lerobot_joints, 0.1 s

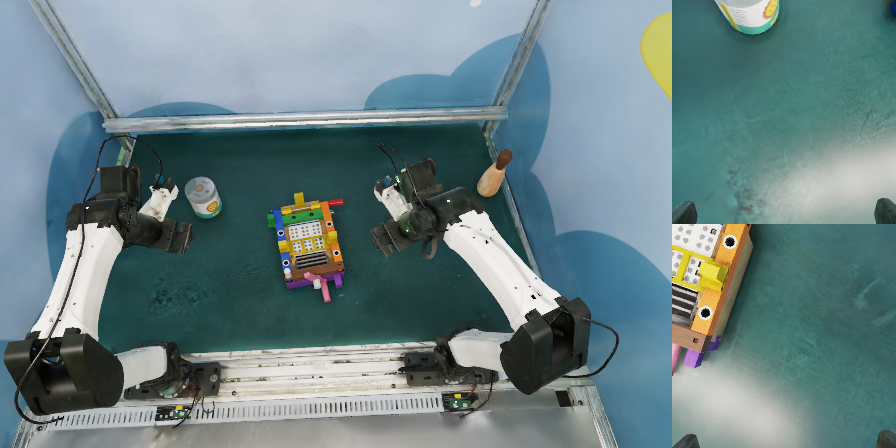R joints 22 69 62 -58 -4 -7, 254 -192 188, 36 22 -91, 50 -87 -1, 90. L joints 4 69 62 -60 8 18, 272 301 188, 41 -11 -91, -26 -97 0, 90. Camera -196 -40 946, 54 -3 -84, -5 -100 0
{"right_j1.pos": 22.1, "right_j2.pos": 69.0, "right_j3.pos": 62.3, "right_j4.pos": -58.2, "right_j5.pos": -4.0, "right_j6.pos": -7.4, "right_grip.pos": 99, "left_j1.pos": 4.4, "left_j2.pos": 68.9, "left_j3.pos": 62.4, "left_j4.pos": -60.0, "left_j5.pos": 8.4, "left_j6.pos": 17.6, "left_grip.pos": 100}

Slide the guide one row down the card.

{"right_j1.pos": 25.1, "right_j2.pos": 69.4, "right_j3.pos": 64.3, "right_j4.pos": -57.4, "right_j5.pos": -2.0, "right_j6.pos": -3.8, "right_grip.pos": 100, "left_j1.pos": 4.4, "left_j2.pos": 68.9, "left_j3.pos": 62.4, "left_j4.pos": -60.0, "left_j5.pos": 8.4, "left_j6.pos": 17.6, "left_grip.pos": 100}
